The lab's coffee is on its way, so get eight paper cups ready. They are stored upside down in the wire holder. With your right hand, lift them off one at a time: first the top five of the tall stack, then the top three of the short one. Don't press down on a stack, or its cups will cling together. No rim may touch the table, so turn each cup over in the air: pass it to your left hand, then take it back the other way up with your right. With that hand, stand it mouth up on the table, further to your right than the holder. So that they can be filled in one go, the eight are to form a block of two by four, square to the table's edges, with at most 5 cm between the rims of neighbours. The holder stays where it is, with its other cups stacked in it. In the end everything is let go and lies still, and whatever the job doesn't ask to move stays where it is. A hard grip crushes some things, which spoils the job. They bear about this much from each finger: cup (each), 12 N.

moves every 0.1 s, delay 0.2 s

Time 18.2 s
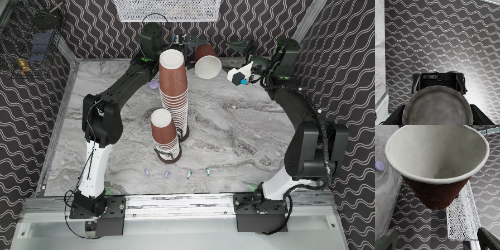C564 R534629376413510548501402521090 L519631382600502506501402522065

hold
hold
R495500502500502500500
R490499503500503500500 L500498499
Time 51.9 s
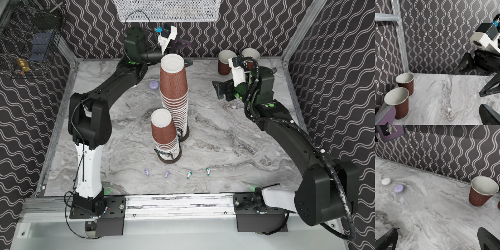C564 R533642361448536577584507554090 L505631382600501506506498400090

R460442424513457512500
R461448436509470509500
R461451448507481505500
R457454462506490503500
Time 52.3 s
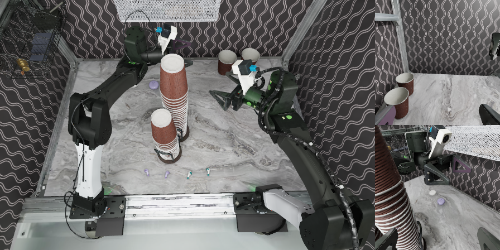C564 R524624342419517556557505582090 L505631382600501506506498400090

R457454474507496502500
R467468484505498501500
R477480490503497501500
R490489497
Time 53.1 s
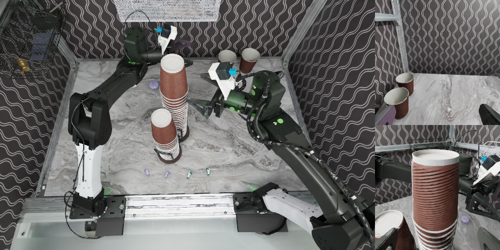C564 R506614332411513545545502589090 L505631382600501506506498400090

R500484494503499501500
R500487495
R500493495
R501497496
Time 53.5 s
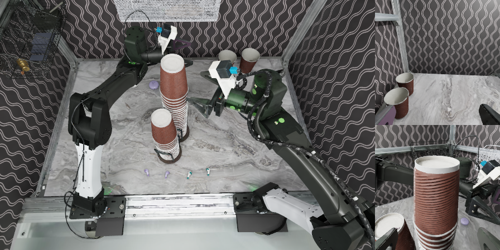C564 R505611331411511545545500589090 L505631382600501506506498400090

R501498497
R501498498
hold
hold
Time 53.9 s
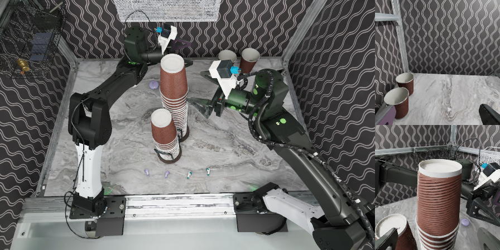C564 R506611330411511544545500590090 L505631382600501506506498400090

hold
R496496507502503501500
R491493514503505502500
R478494521503504502500
R467498529503504502500
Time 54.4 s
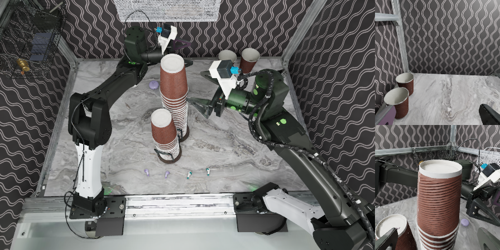C564 R505610330411510545545500589090 L505631382600501506506498400090

R464503527501502502500
R468505523500502501500
R478502515500501501500
R483500509500499501500
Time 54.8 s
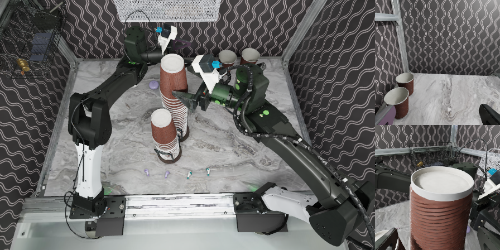C564 R493612336411512545545500589090 L505631382600501506506498400090

R490499506
R494500505
R496500505
R496500505
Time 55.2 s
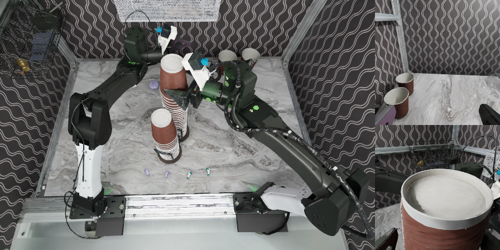C564 R490612338411512544544500590090 L505631382600501506506498400090

R497500505
R496500504
R497500503
R498499502
R499498501
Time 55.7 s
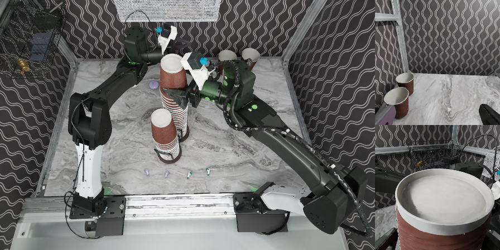C564 R489613339411512544544500590090 L505631382600501506506498400090

hold
hold
hold
hold
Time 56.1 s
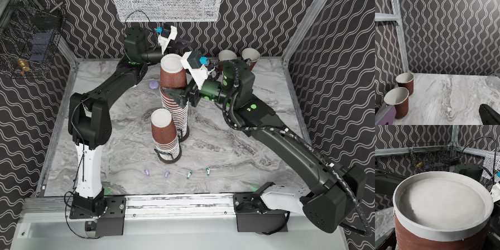C564 R489612339411511544544500590090 L505631382600501506506498400090

hold
R500501500500500500484
R500501500500501500484
R501501500500501500491
hold
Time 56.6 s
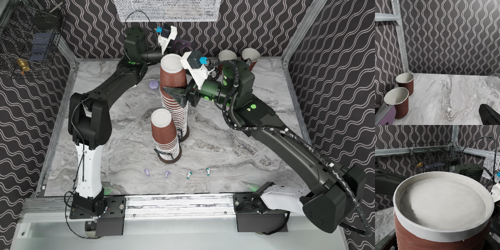C564 R489612339411511544544500590076 L505631382600501506506498400090

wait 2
R501502499497500499500
R501503498495500497500
R502491498493500496500
R502480497492500495500
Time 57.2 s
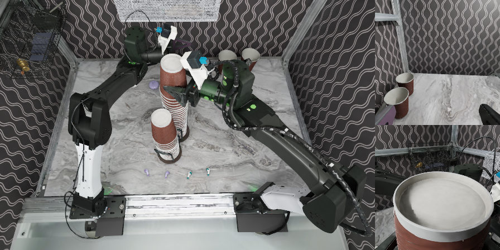C564 R489612339411511545545500589076 L505631382600501506506498400090

R501459497494499496500
R501449496494499496500
R500452494494496496500
R499460491494494496500
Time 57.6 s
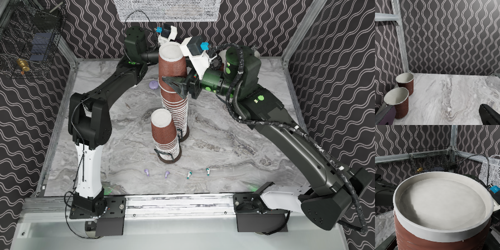C564 R489596339411511545545500589076 L505631382600501506506498400090

R512471501496492496500
R524476514498491497500
R543494532503491498500
R553509543506491499500
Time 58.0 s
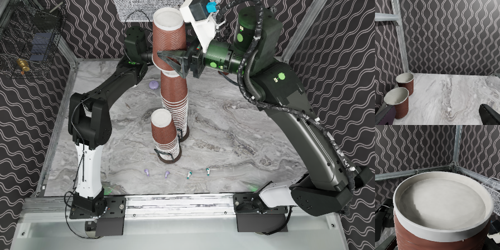C564 R492576340409507541541499591076 L505631382600501506506498400090

R550539544506489498500
R543557543506488498500
R533575540504487497500
R530578538504487498500
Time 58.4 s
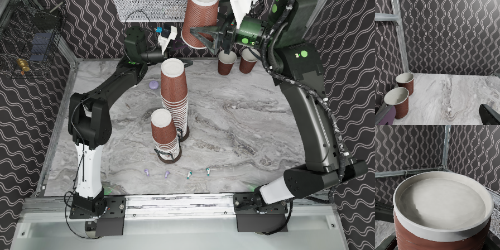C564 R510582357409505541541494591076 L505631382600501506506498400090

R525580534505488498500
R522581531505489499500
R515583530504491499500
R511585530502492499500
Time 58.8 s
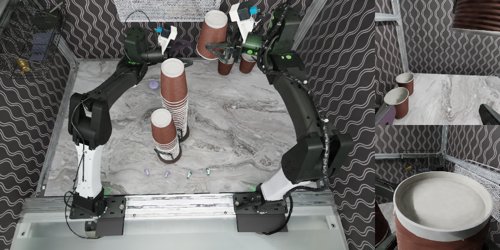C564 R519609372406507534534495594076 L505631382600501506506498400090

R503577526500495500500
R498568522498497500500
R493550511496498500500 L506503503499499501500
R490535503495497500500 L512506506497497503500
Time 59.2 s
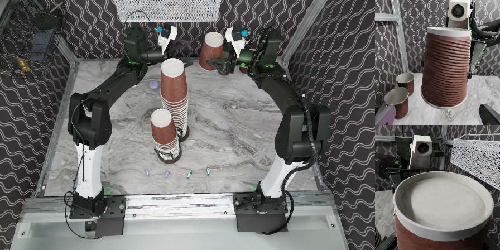C564 R521635382405508530530496595076 L505631382600501506506498400090

R493521498495498500500 L527507507497497504500
R495516496495498500500 L540508506498497504500
R499516497494499500500 L544507502499499503500
R501516498493499500500 L540507500
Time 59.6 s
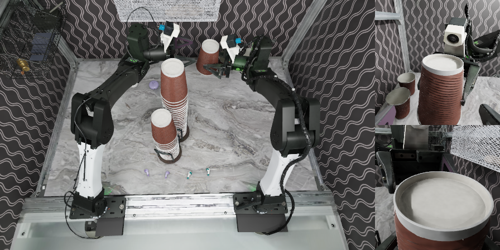C564 R519639384405508529529495596076 L511631384600503508508497400090

R501517498493499500500 L525505501500500501500
R501517498493499500500 L516501501502500500500
R501516497493499500500 L506501503
R501512497495499500500 L502501503
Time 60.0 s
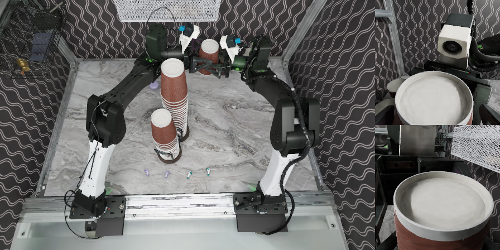C564 R519640384405508529529496596076 L523631382600504505505497400090

R501506498496499500500 L501501502
R501502498 L500502502
L500502502
L500501502
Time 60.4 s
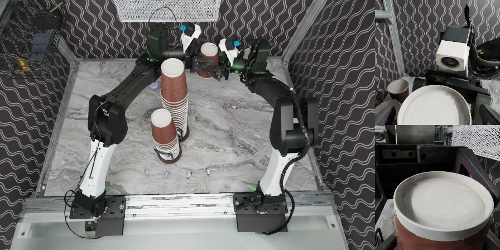C564 R519644383405510528528501596076 L524631383600504505505497400090

L500501501
L500501501
hold
hold
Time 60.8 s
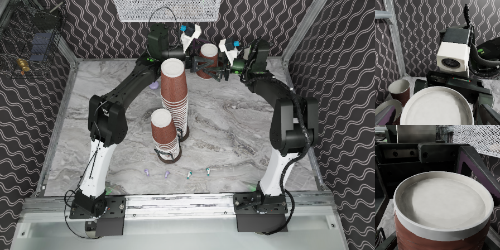C564 R518644383404510527528502596076 L524631383600504506506498400090

hold
R500498501
hold
L500500500500500500474
L500501500500500500474
L500500500500500500485
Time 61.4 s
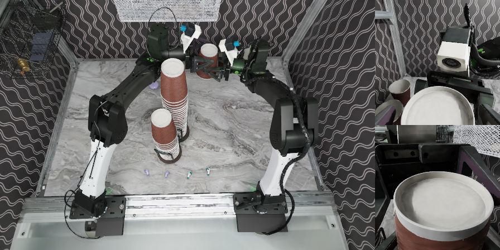C564 R518644383404510527527502596076 L524631383600504506506499400078

hold
hold
hold
R500499498501499500514
R500500497500498500514
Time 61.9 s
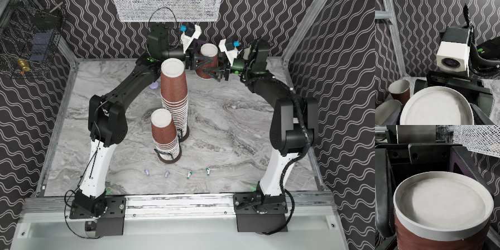C564 R518644383404510527528502596076 L524632383600504505506499400066

R507501492500497500509
R513502489500497499500
R528500486507498497500 L492498497498502499500
R542497485513501495500 L483496496495503498500
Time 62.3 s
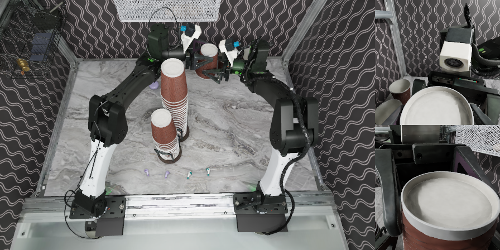C564 R519644381404510524525502597089 L524632383600504506506499400066

R542490487530503487500 L483498497476501498500
R534483488544504480500 L482494499458499498500
R521474490558503475500 L486483498444498496500
R516469493567503471500 L490478495434498495500
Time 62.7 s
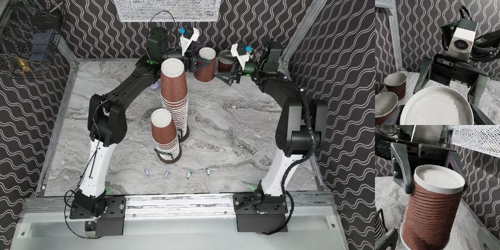C564 R533645381406513530528481594089 L521637384600505506507479402066

R511469494569504470500 L493478493429499494500
R509471493567505470500 L493478493426499494500
R505474494559505474500 L493477493425499494500
R501474495552505478500 L493477493425499494500
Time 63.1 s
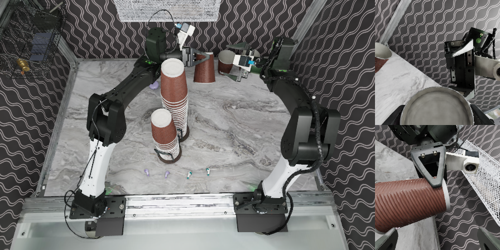C564 R535636379409513539515423562089 L521638385600505506508423437066

R495482493535503485500 L493478493433499495500
R492489490521502491500 L493478493441499495500
R492493491511501495500 L493478493460500496500
R494494493507502497500 L493477493475500497500
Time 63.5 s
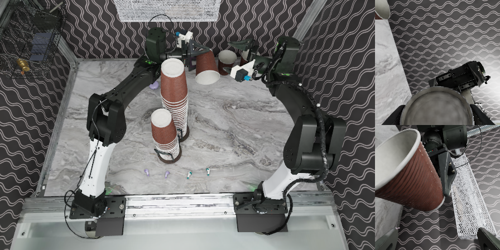C564 R535631378411511545503404528090 L521638384600505507505400501065

R493492499506505498500 L493478493488500497500
R490491502505507499500 L493477493495501497500
R475490500505507499500 L493478494
R464490498504506500500 L493476493
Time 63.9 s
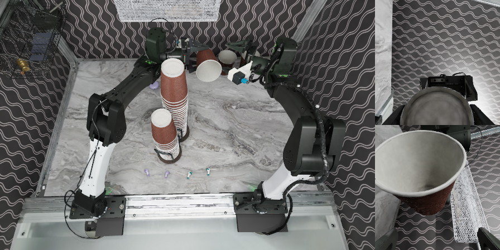C564 R532632378412511546501403524090 L521638384600505507503403523065

R461491494503504500500 L493477494502501498500
R466491494502504501500 L494480495503500498500
R478492493502503501500 L497487497503500499500
R485492492502502501500 L499498499
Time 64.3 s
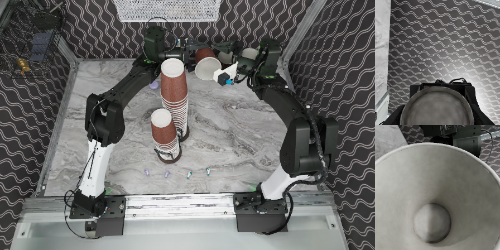C564 R519632376412512545499403524090 L519632383600503506501403524065

R493493493 L502505501
R496494493 L502506501
R498495494 L502506501
R499494494 L502505501
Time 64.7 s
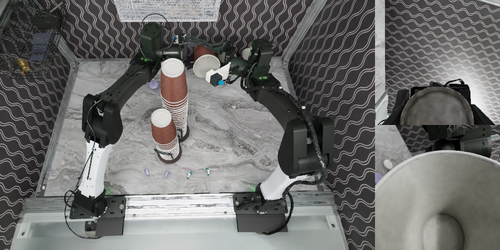C564 R516631376412511546499403523090 L518631382600502506501403522065

R499495494 L502505501
R499494494 L502505501
R499494495 L502505502
R499494497 L502505502
R500495499 L502505502
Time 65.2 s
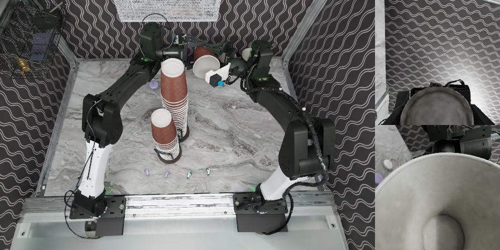C564 R516631375412511547500403523090 L518631382600502505501402521065

R500496500 L501505502
R500497500 L501505502
L501505502
L501504501
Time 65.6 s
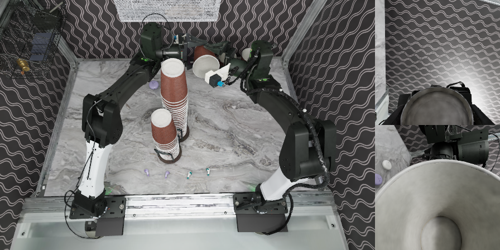C564 R515630374412510547500403522090 L518631382600502506501402521065

L501504501
L500504501
L501503501
L501503501
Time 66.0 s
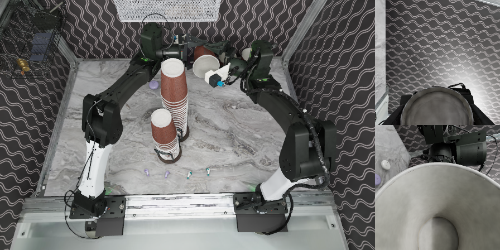C564 R515630374412510547501402522090 L518631383600502506501402522065

L501502500
hold
L500497499
L500496499
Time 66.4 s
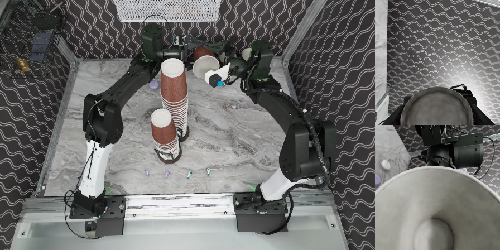C564 R515630374412510547501402522090 L519633383600503506501403523065

L499496500
L499497500
L500497500
hold
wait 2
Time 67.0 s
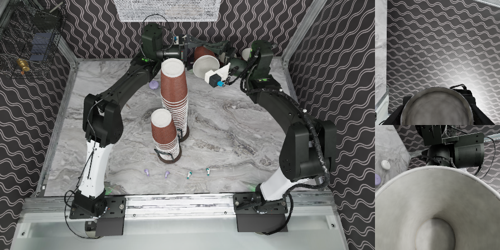C564 R515630374412510547501402522090 L519632383600503506501403522065

hold
hold
R500501500499500500482
R500501500499500500482
R500501500499500500490
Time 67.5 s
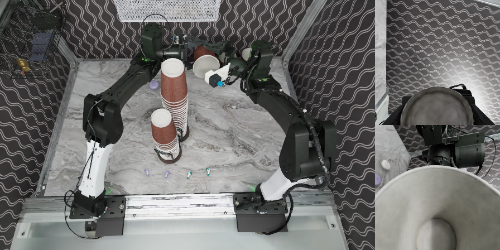C564 R515630374412510547501402522082 L519632383600503506501403522065

hold
hold
hold
L499499498501501499525
L499498497501502499525
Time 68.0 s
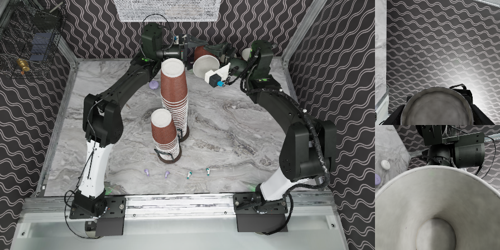C564 R515630374412510547501402522075 L519632383600503506501403522065

R506497499500499501500 L491497496504502499514
R513493498501498502500 L484496494506503499500
R535493506497506508500 L473497494515503499500
R558493514494516513500 L462494495523501500500
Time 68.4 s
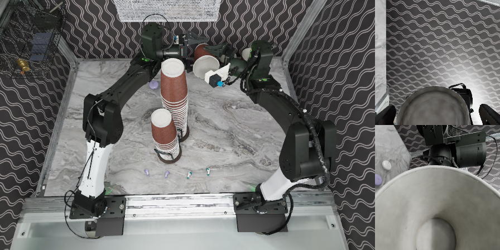C564 R516630374412510547501403523075 L519632382600502505501402521089

R573502520487527522500 L465484496541500500500
R576506523482535528500 L475475496556499499500
R569515522478539532500 L487474492565501499500
R564520522476542533500 L492480490567502500500
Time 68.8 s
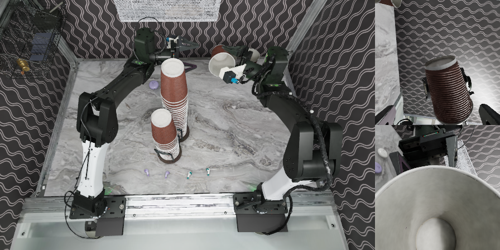C564 R536636380425508565522410537075 L509636384600504507504400497089

R560526520474543533500 L493485491567502501500
R559532518473545532500 L492486491567502501500
R558534516473545532500 L491485491567502501500
R557540513472546531500 L490484491567502501500
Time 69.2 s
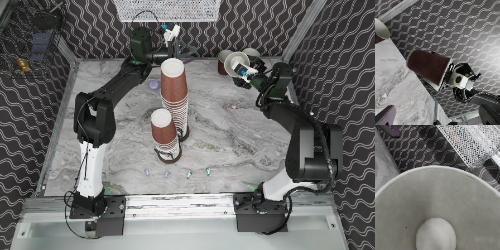C564 R553649385453516587562436545075 L509635384600502506506419441089

R554546512472546531500 L489483492563501501500
R552553511472545530500 L488483493559501501500
R548555518476542529500 L488483494549500501500
R546553523480540527500 L489484494540500500500
